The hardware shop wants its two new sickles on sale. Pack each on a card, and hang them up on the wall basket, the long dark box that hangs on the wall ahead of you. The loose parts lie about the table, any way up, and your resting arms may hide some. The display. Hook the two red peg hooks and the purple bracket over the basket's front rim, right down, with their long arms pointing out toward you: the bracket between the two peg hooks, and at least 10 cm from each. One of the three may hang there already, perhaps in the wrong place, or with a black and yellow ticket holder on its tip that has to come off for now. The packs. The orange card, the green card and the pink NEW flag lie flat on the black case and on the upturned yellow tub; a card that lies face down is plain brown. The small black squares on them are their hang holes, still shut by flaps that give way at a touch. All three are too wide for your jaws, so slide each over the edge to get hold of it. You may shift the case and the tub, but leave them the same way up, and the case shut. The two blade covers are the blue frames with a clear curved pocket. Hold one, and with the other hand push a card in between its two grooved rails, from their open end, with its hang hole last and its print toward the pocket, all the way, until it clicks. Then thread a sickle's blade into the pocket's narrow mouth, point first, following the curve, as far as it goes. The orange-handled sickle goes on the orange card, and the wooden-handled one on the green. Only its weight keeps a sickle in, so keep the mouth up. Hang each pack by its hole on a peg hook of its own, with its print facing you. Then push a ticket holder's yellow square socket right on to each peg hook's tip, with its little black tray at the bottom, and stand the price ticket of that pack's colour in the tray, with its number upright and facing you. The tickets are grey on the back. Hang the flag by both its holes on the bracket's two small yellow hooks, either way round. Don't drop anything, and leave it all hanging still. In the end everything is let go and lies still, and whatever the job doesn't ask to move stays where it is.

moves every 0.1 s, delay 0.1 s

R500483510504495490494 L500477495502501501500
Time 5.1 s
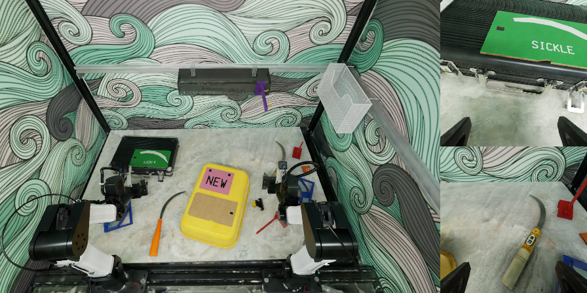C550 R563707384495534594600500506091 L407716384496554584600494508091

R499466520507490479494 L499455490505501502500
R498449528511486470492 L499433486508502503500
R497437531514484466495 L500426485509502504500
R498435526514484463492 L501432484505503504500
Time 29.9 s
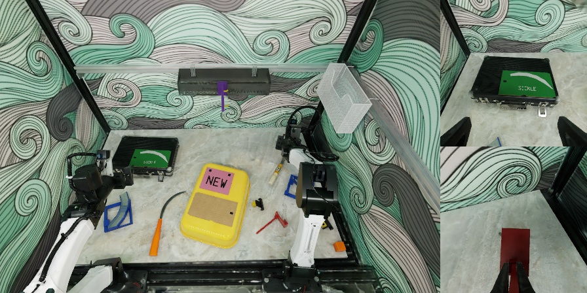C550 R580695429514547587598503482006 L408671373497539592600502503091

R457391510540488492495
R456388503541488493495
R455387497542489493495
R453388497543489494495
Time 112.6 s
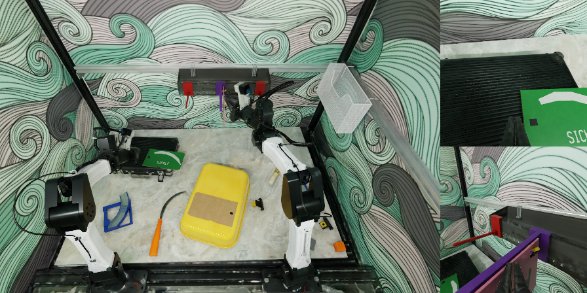C550 R507634429429484568569498572000 L408699416523557579597490478000

R499504504
R501505504
R502504504
R502504503
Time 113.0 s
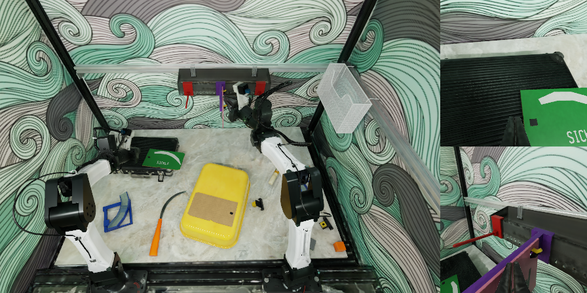C550 R506635429429484569570498572000 L408699416523557579597490478000

R502504503
R501503502
R500502501
hold
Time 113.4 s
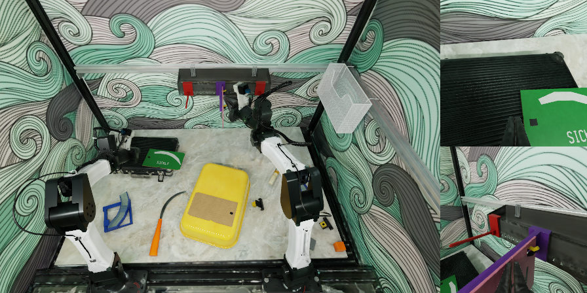C550 R507635430430485570571499570000 L408699416523557579597490478000

hold
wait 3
R507500498 L515494496500495494514
R515500497 L530487493499489488507
R523501488 L542485488500481480508
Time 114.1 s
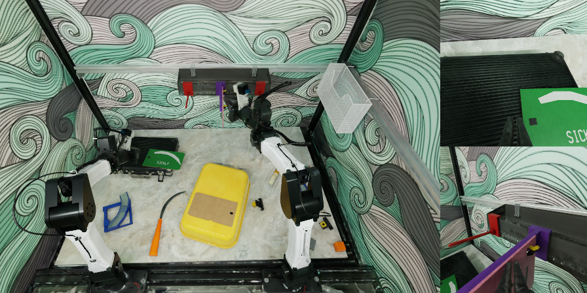C550 R507636430430485570571499570000 L411702414523560577597485482009

R530501479 L549475488504475475500
R535494466 L543469488507471471509
R535479455505499500500 L535468489509468469506
R538481447504504499500 L529467488509468466509
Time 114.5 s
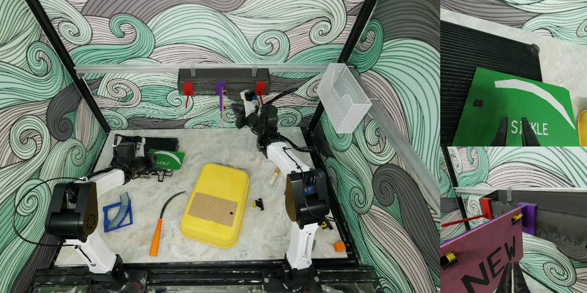C550 R517644425432492573573503568000 L429701407522557579592462502015

R542492444500509498500 L526467486510469465506
R546508444495515496500 L523468485511470463506
R550520448491519495500 L520471483512471461500
R553529451487522494500 L518480484512473460505
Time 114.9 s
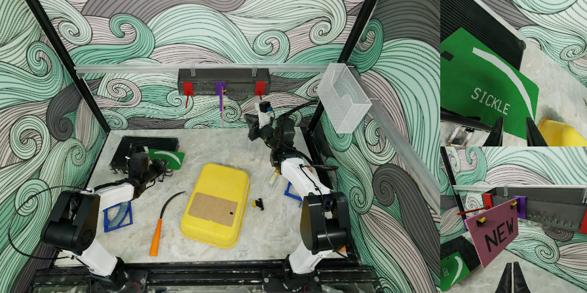C550 R530645407441497580580503559000 L439699399519550585573435522024

R555535453486523493500 L518486485512474459500
R555539453484524493500 L516491485512475458500
R555542452483525493500 L515496484513477457500
R555543451483525493500 L509501484511479459500
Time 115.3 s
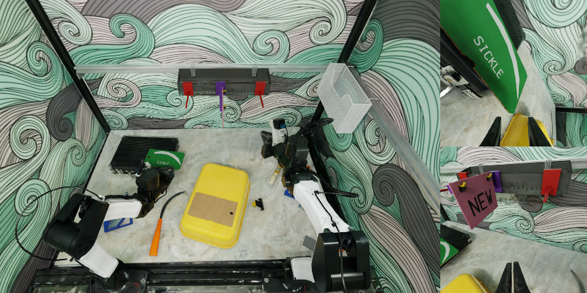C550 R546654392461513591592505539000 L446703390517540590541414530027

R556545450483525493500 L505499486511480460500
R557546449482524493500 L501491508512484470500
R556547448481524493500 L499488527512488479500
R539535462486517495500 L497484528511491487500
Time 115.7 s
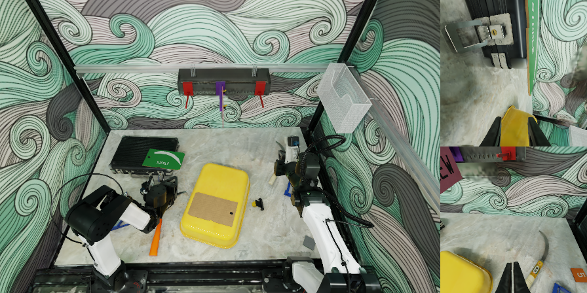C550 R563665377486529595599503514000 L448711387516535592513406533027

R521524477491509497500 L497479522510494491500
R508515489495504498500 L496478513508495494500
R504510493497502499500 L495483509506496496500
R503507495 L495486508505496497500
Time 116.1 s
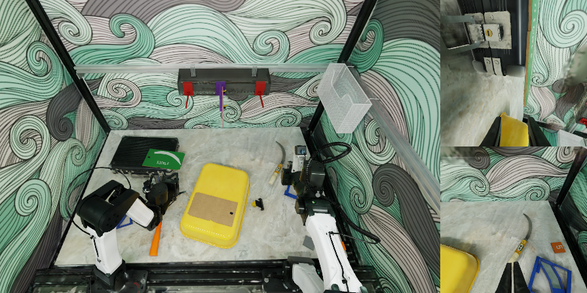C550 R567669372494536593600501506000 L448709390515530594507405529027

R502506495 L496486508505496497500
R501503496 L496487507505497498500
R501500497 L497491505503498499500
R501498499 L498496502
